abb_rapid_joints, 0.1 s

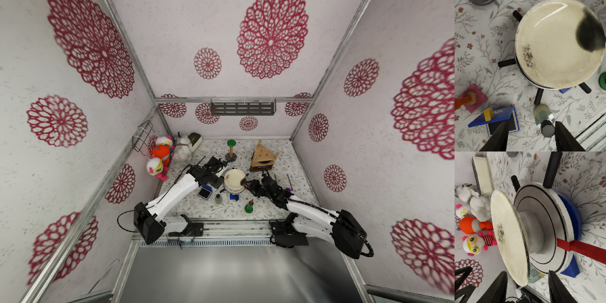R joints 41 60 24 2 -9 84, 224 -73 124, 53 66 -54, -32 -43 -84, 41. L joints -40 75 68 -60 0 0, 228 111 191, 32 -27 -91, -65 -76 0, 48. Camera -129 58 897, 64 0 -77, -1 -100 -1
T_ROB_R: MoveAbsJ [41.0,60.1,24.2,2.3,-9.2,84.3], vmax, fine, tool0;
T_ROB_R: g_MoveTo 40.5;
T_ROB_L: MoveAbsJ [-39.6,74.7,68.4,-59.5,0.3,-0.2], vmax, fine, tool0;
T_ROB_L: g_MoveTo 47.6;

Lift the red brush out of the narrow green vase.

T_ROB_R: MoveAbsJ [41.0,59.2,24.8,0.4,-9.1,83.3], vmax, fine, tool0;
T_ROB_R: g_MoveTo 41.6;
T_ROB_L: MoveAbsJ [-40.1,73.4,67.5,-60.7,0.8,1.1], vmax, fine, tool0;
T_ROB_L: g_MoveTo 48.4;
